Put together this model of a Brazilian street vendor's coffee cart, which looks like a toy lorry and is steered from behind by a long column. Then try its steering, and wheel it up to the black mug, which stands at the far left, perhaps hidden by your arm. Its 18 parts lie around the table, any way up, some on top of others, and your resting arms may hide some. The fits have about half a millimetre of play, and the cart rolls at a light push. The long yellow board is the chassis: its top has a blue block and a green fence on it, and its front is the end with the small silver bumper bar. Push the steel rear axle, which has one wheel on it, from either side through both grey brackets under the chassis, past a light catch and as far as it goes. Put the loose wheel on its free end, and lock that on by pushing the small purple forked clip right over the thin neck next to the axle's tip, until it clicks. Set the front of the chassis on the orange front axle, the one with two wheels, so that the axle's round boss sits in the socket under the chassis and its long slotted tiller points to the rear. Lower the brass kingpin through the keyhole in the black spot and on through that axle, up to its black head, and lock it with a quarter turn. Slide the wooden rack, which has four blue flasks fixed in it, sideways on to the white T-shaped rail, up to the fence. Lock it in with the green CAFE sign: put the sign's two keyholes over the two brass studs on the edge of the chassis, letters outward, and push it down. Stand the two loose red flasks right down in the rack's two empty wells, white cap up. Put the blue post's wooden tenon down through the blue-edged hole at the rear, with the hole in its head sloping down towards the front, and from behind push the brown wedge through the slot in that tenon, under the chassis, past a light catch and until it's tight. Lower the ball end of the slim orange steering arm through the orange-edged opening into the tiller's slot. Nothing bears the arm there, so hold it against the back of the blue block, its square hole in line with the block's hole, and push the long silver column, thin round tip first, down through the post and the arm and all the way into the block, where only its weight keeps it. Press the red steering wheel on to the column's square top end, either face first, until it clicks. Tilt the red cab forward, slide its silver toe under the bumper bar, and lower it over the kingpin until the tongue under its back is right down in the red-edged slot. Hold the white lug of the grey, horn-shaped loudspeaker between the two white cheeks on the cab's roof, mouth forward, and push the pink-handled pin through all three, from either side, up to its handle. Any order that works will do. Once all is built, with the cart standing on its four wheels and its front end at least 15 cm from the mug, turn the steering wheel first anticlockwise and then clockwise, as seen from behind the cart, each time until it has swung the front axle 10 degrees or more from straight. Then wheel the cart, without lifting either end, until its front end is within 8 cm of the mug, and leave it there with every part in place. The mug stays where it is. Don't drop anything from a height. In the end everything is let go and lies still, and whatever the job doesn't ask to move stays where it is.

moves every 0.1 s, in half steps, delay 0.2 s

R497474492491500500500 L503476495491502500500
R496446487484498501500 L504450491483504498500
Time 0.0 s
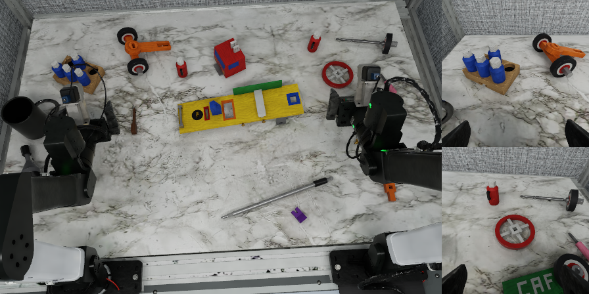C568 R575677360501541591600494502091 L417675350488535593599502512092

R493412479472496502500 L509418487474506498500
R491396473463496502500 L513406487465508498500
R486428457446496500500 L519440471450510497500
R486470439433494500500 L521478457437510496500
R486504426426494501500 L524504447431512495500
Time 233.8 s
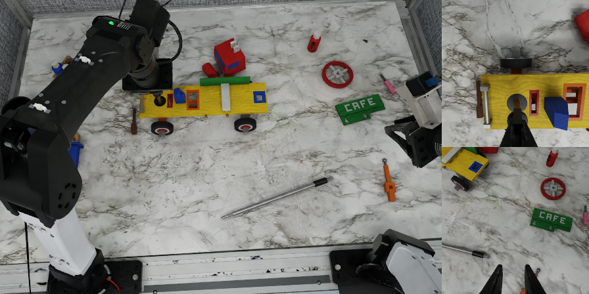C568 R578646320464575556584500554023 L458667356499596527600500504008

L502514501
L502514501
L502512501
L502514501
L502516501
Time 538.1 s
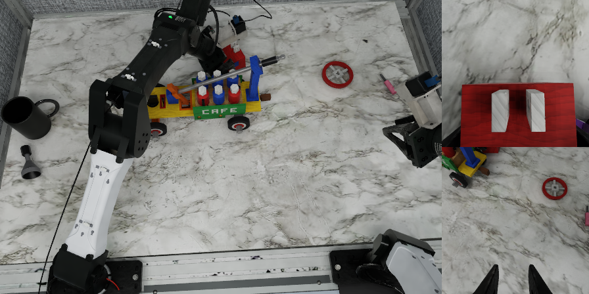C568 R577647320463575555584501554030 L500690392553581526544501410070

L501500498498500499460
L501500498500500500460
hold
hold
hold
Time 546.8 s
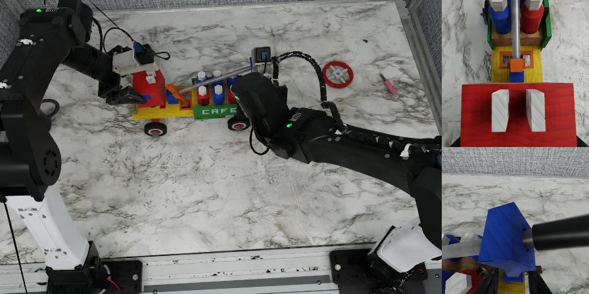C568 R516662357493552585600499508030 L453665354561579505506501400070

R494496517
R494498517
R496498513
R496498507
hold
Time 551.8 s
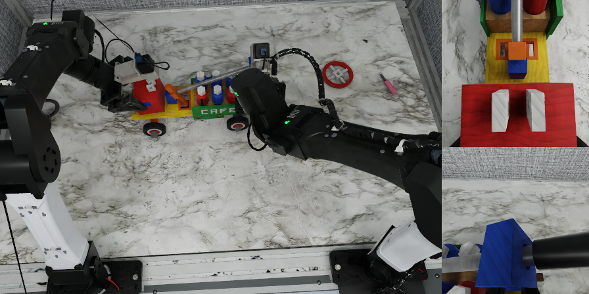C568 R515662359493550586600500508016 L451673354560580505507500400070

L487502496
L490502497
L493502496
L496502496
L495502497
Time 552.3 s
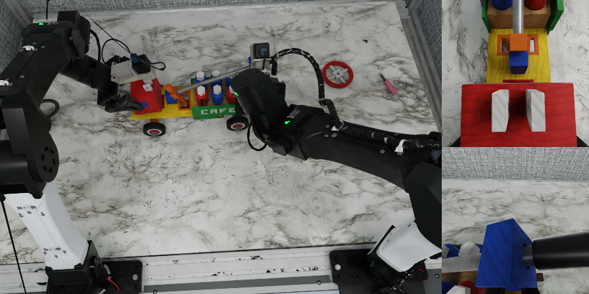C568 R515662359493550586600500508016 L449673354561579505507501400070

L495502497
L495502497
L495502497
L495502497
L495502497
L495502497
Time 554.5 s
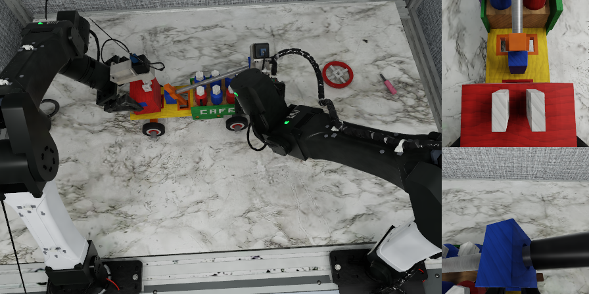C568 R514662359493550586600501508016 L449673354560580505507501400070

L504502500500500509490
L504502500500500509490
L504502500500500509490
L504502500500498509490
L504502500499498506490
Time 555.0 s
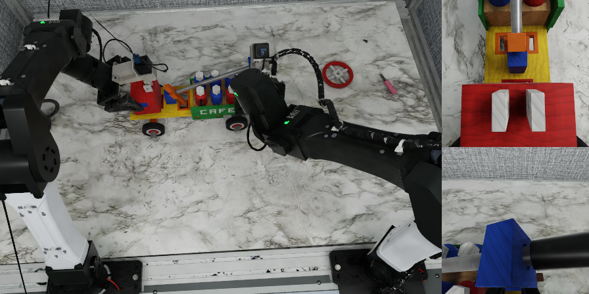C568 R514662359493550586600501508016 L449673354557582504506501400070

L504502500499498506490
L504502500499498506490
L504502500500500509490
L504502500500500509490
L504502500500500509490
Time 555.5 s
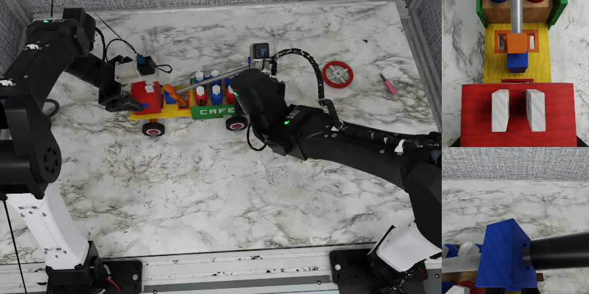C568 R514662359493550586600501508016 L449674354554584504506501400070

L504502500500498509490
L504506500500498509490
L502510501499498511490
L502510501501498507490
L502508501
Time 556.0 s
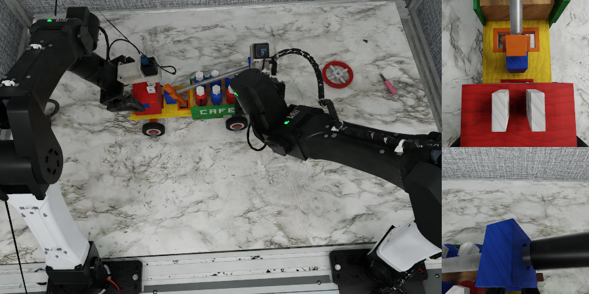C568 R514662359493550586600501508016 L450674354550586504507501400070

L500508500
L500508500
L502508501
L502508501
L499508502
L499508502
L497508501
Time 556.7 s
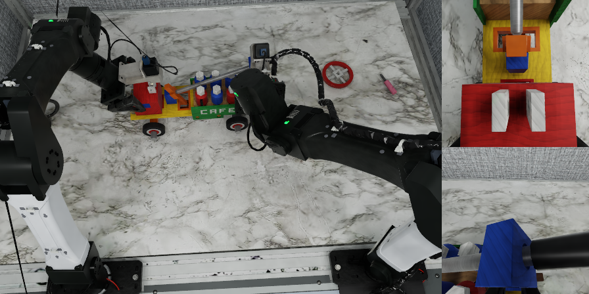C568 R515662359493550586600501508016 L450674354550586504507501400070

L500504500501500503490
L502498501500500500490
L502498501500500500516
L502498501500500500516
L504498500500500500515
L513494504503502495500
L514492507504502491500
L512492508504500491500
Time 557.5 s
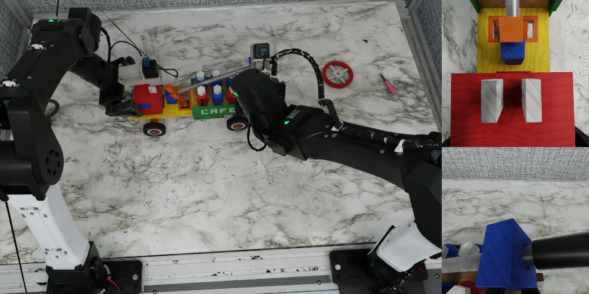C568 R515662359494550586600500507016 L448675353547588503507499400084

L499470506504500491500
L486448506504500493500
L471426504504502496500
L460412505504502496500
R498500499500498500517 L449420490503494499500
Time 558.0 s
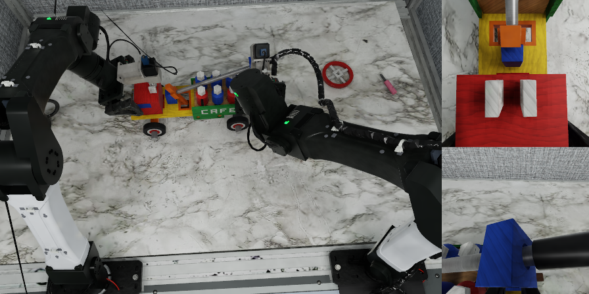C568 R515662359494550586600500507016 L447670354548588504508500400084

R498500499500498500517 L445430477499486502500
R500488478499498502514 L440450463498474508500
R496464462504500506500 L432450462502464514500
R495444446505500507500 L428458460504454520500
R497424438511502510500 L426470465505450522500
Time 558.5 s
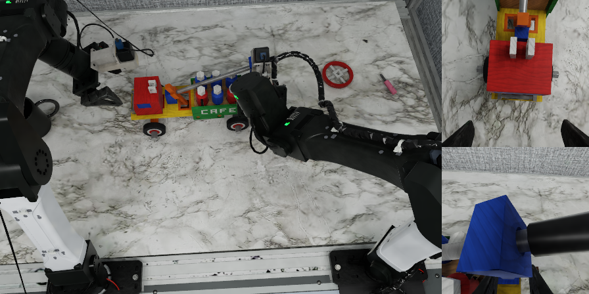C568 R517665356496554584600496508031 L437660351546588508519499402084

R525416459511504501500 L428486473505450522500
R555422483509506491500 L434494480505452521500
R565434499507506486500 L444494488507458517500
R577446511506504479500 L447494489509460518500
R581454518505502471500 L445492488510460516500
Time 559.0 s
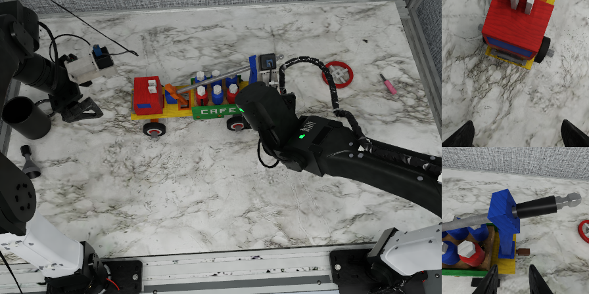C568 R522655348496553585599492509031 L426659342533593516545499411084

R577458520504500470500 L447492489510460516500
R576464522500498469500 L444492488512458517476
R576468522498496468500 L444494488512458517476
R567470522498496472500 L448494488513460515486
R564472523498494472500 L447494489514460516500
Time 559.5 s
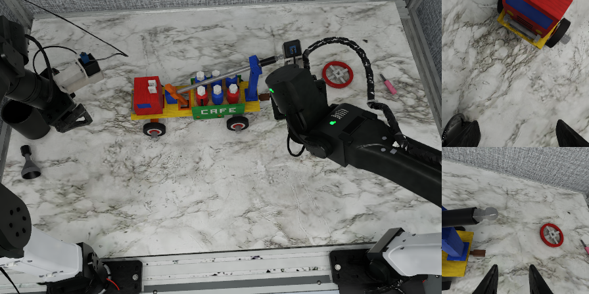C568 R539652352511555583595471507031 L419661337522595523564503423062

R564476525495492473500 L446498487514458516500
R557478524496492476500 L449496490514460516500
R560484523496492476500 L447496489514460516500
R559488525494490477500 L446496491516458517500
R559492525494492477500 L448498488514460516500
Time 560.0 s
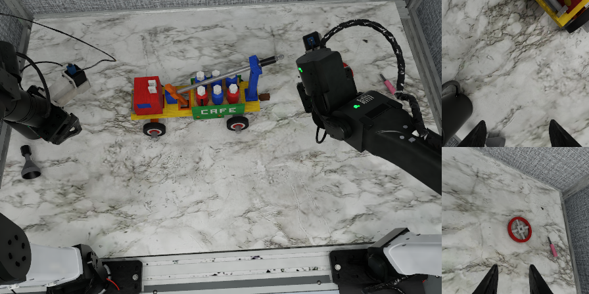C568 R554654355522559578588453510031 L413663332512595527578508438061

R561500526493492479500 L448498488515460514500
R559510525489490477500 L449498490517458515500
R560520528487490478500 L447500489517458515500
R559526529487490480500 L450500488519458516500
R556528530487490482500 L447498489519458516500
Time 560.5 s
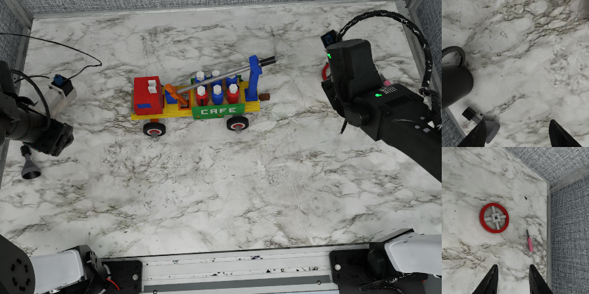C568 R572657358534563570577439517031 L406668326499595531590514460061

R556528532488490483500 L447498489521458517500
R555528534490490484500 L447498489521458517500
R556532532491490487500 L447500489521458517500
R554534531491490487500 L447500489521458515500
R554536531492490489500 L447500489521458515500
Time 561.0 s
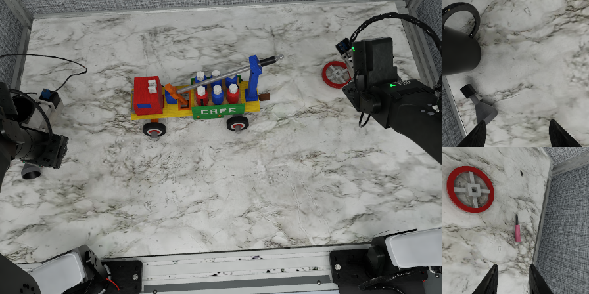C568 R587667360542568560568433529031 L400672319487593534596520482061

R551538532494490490500 L448502488523458516500
R552540530495490493500 L450500488522460518500
R548542533496492494500 L447502489522458518500
R543540535498492495500 L448498492522460518500
R535534538502492496500 L451498496523464516500
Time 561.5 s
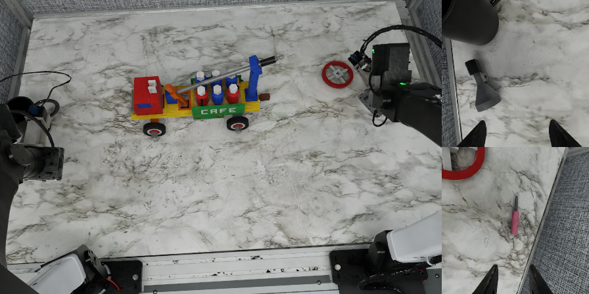C568 R601679360546573550563433539031 L396677313476591534597523505061

R527526536504492497500 L454492497521468515500
R514508534509494500500 L462484505520476514500
R502494532511494501500 L461488507519478516500
R496486531513494502500 L461494507517480515500
R495484529513496502500 L461498503515478514500
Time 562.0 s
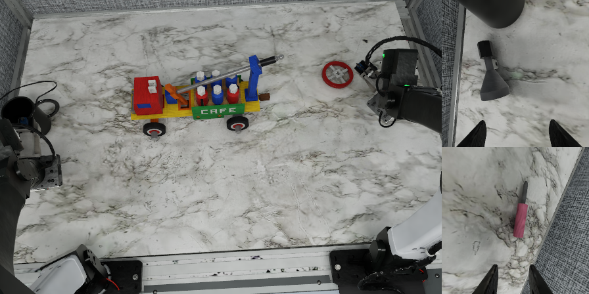C568 R608687361548575547560434544031 L392681310469588535594525521061

R496486527513496502500 L462494505515480514500
R496486527512498504500 L462492508515482514500
R496488522510498503500 L462492508515482514500
R496490516508500502500 L463494506513482513500
R498490513506500501500 L463494506513484513500
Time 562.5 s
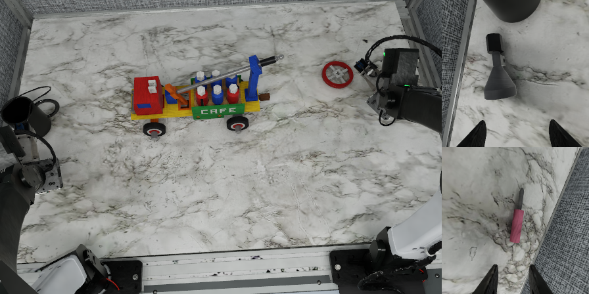C568 R607686363546574549560433544031 L390684309465587535592526529061

R499490511 L468492506512486513500
R499492506 L471488508510490512500
R499494506 L475484510508492511500
R499496502 L475484510508492511500
R500498500 L476484508508492511500
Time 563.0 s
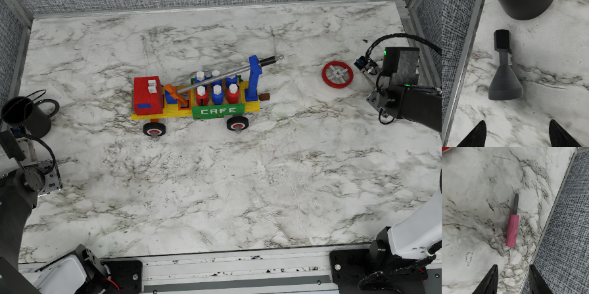C568 R607685365546572551560432542031 L388686308462585535590526534061

L476484508508492511500
L480486508506494510500
L487490504504496506500
L494494504
L497496501
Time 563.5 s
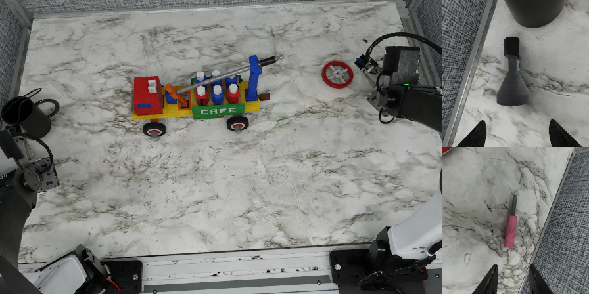C568 R607685365546572552560432542031 L386684309458583536588528538061

hold
hold
hold
L492512507
L486526511502500496500
L487526512
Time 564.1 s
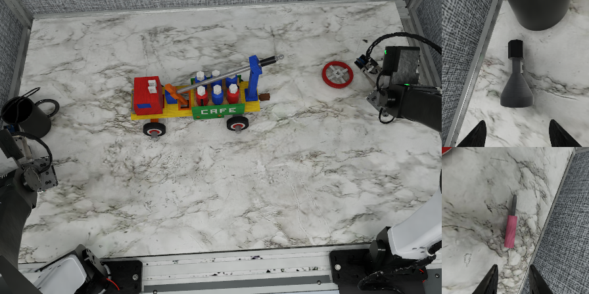C568 R607685365546572552560432541031 L385684309456582536587529539061

L490524515
L493522519
L494524517
L494524513
L499516511
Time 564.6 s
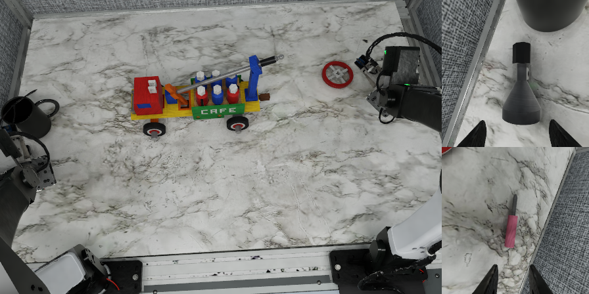C568 R607685365546572551560432542031 L381689311456583535587528541061

L499514511
L500516509
L498520508
L499522506
L502516505
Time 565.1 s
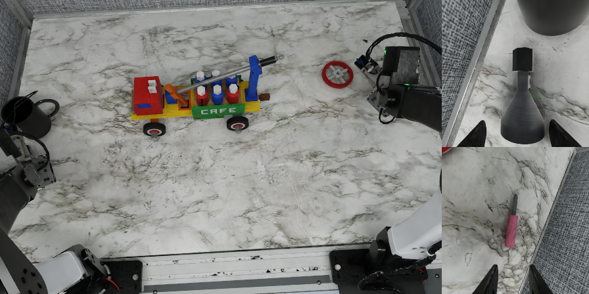C568 R607685365546572551560432542031 L379691313456582536587528541061

L504512504
L505508503
L506508501
L509510500
L509510500497504496500
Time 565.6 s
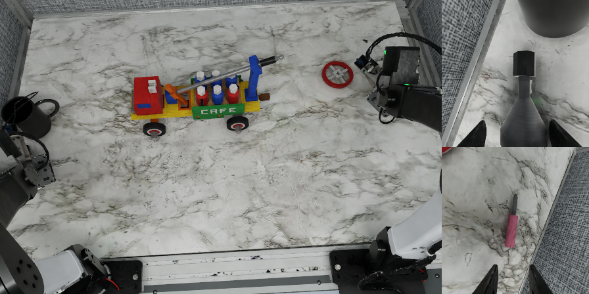C568 R607685365546572551560432542031 L379692313456582536586529541061

L507510499
L505506498
L504502500
hold
hold
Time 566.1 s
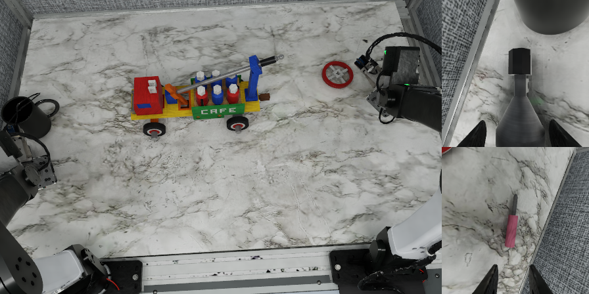C568 R607685365546572551560432542031 L379693313457583536587528540061

hold
L503500499500500500460
L503500499500500500460
L501500498500500500460
L501500498500500500460
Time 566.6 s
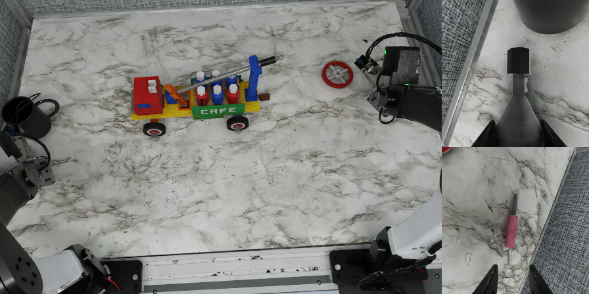C568 R607685365546572551560432542031 L380693313457583536588528540041

L500500500500500500460
L500500500500500500460
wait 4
R500500500502506505505 L501472498
R501500498504510509505 L500446500
R501500498508516515500 L510418503500508500490
R500500496511520519500 L514398512501514503490
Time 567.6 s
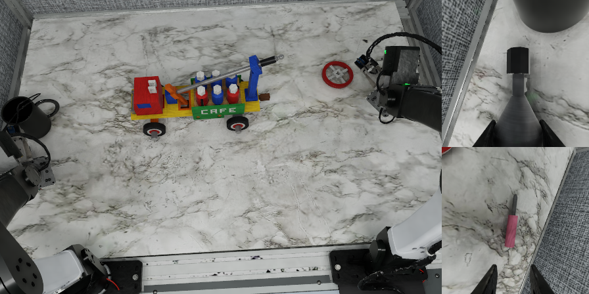C568 R607685365546572551562432540036 L381692312458584535588527539042

R502500496508518515500 L513418511501514503490
R504500497509522518500 L531432504494526499490
R506500501513524520500 L548440502488536496490
R507502499509520518500 L545444504492534498490
R506504496505514512500 L548434511494540499490
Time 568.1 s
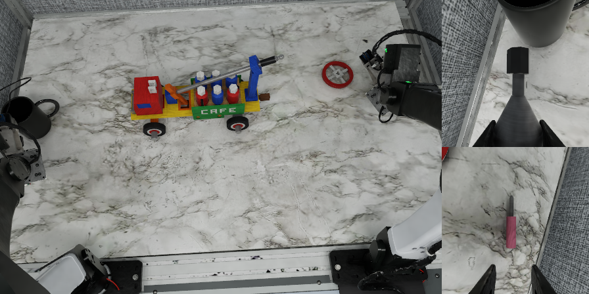C568 R607685365544574551572437529036 L384678313462584538591528530042

R504506497503508508500 L554434509494544499490
R502506496500506504500 L562430511492552498490
R502504496 L566424511495554497490
R502504496 L568428512495556497490
R504504497 L571434511495558497490
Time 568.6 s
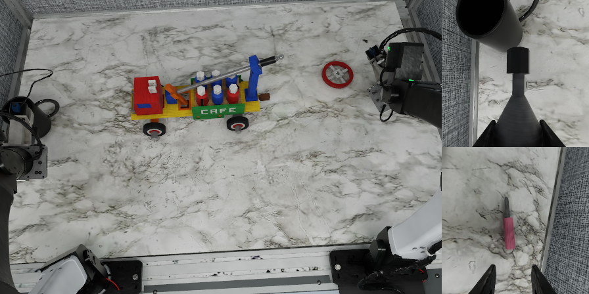C568 R607685365543575551576440523036 L393668314472586543596528506042

R503504499 L571438511495558497490
R503504499 L569438510495558497490
L567438513497558496490
R500504500 L567440518497560496490
R500504500 L568448520498560495490
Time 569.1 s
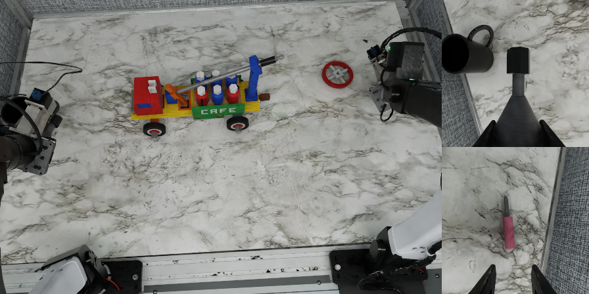C568 R607685365543575550577441522036 L406656317490588547591527469042

R500504500 L569450523498560495490
R501504498 L567450527501560494490
R501504498 L567450531503560495490
L568454538503560495490
L568456543504560493490
